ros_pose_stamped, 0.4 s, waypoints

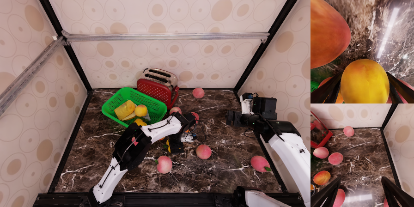R 335 -337 225, 68 -7 -73, -10 -100 1, 90. L 272 -39 38, -1 1 -100, -99 -14 0, 90. Camera -54 62 800, 64 0 -77, 0 -100 0
right_pose: {position: {x: 0.3349, y: -0.3372, z: 0.2251}, orientation: {x: 0.928, y: -0.045, z: 0.368, w: 0.021}}
right_gripper: {position: 0.0902}
left_pose: {position: {x: 0.2719, y: -0.0390, z: 0.0381}, orientation: {x: -0.755, y: 0.656, z: 0.007, w: 0.003}}
left_gripper: {position: 0.0900}

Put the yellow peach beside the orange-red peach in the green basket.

right_pose: {position: {x: 0.3341, y: -0.3374, z: 0.2251}, orientation: {x: 0.928, y: -0.044, z: 0.369, w: 0.021}}
right_gripper: {position: 0.0906}
left_pose: {position: {x: 0.2719, y: -0.0390, z: 0.0381}, orientation: {x: -0.757, y: 0.653, z: 0.006, w: 0.003}}
left_gripper: {position: 0.0775}
